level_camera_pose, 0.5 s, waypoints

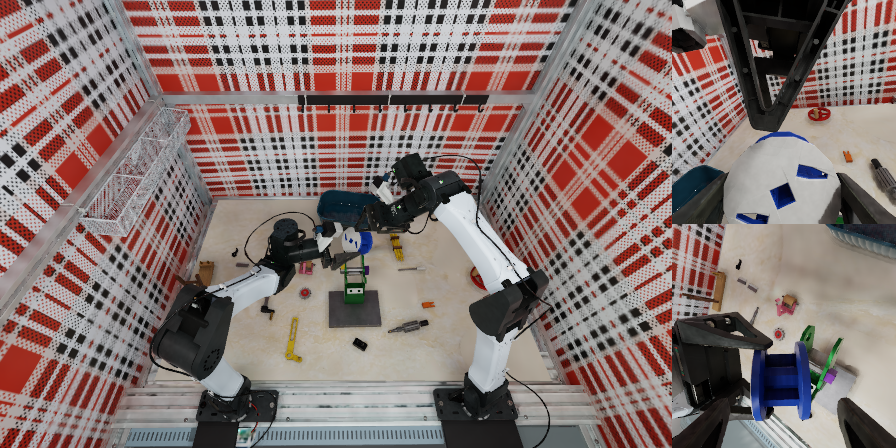R 89 602 486, -62 77 16, 77 54 35, 76. L 40 637 471, 95 5 30, 28 21 -94, 74. Camera 895, 0 77 64, 100 0 0
R522650371438577516577554535076 L510659368595505530528521406074

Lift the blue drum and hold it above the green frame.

R518655373437575518576555535076 L510659368595505530528521406062
